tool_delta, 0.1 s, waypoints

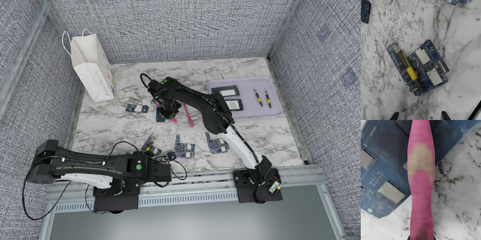R -65 876 497, 2 100 -2, 73 0 68, 12. L -141 791 249, 0 82 57, 34 53 -78, 33. Camera 902, -2 88 48, 100 2 0

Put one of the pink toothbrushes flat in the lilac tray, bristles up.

R485529450500501500488 L486481533472485465501
